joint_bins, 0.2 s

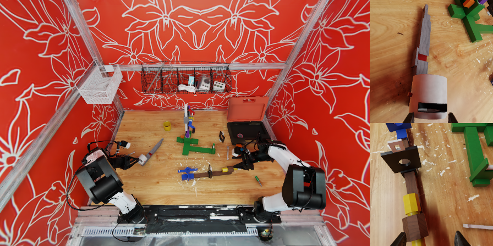R joints -7 84 50 -58 -47 -90, 240 -211 100, 9 73 -68, 99 -13 -2, 48. L joints 42 93 52 -57 51 61, 264 358 85, 45 -64 -62, -42 -77 49, 35. Camera -138 59 881, 65 1 -76, 0 -100 -1

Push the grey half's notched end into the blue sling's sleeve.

128 128 128 128 128 128 127 128 128 128 127 128 129 93
